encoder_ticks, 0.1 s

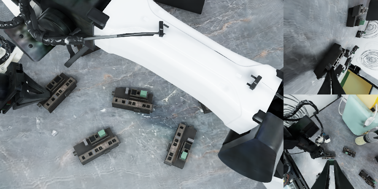R joints 58 130 137 -61 4 7, 303 175 224, 37 48 -80, 77 -63 -2, 13. L joints 4 95 42 -32 46 -14, 264 206 35, 13 -71 -69, 24 -65 72, 0. Camera -5 -1 701, 37 -1 -93, 0 -100 1
2706,3522,3605,1352,2089,2125,13,2099,3129,2523,1685,2576,1893,0

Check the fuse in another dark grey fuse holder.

2699,3523,3543,1389,2048,2145,5,2098,3147,2509,1672,2507,1892,0
